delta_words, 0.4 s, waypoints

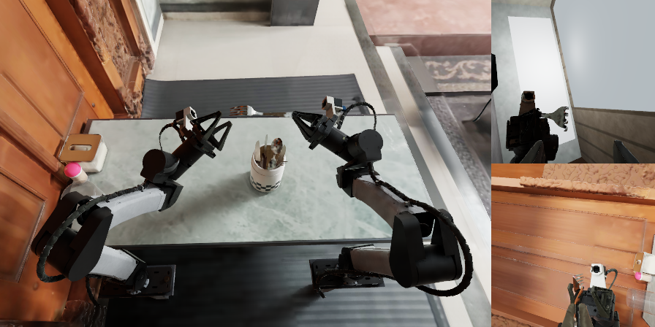R 138 555 475, -84 -23 50, -16 97 19, 5. L -50 543 445, 73 -42 54, -37 -91 -21, 55. Camera 892, 1 86 51, 100 -1 0

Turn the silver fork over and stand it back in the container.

R left 1 down 2 near 2 tipaway 1 ccw 1 close 5 L right 7 down 6 away 6 tipnear 2 ccw 1 tipleft 1 open 1
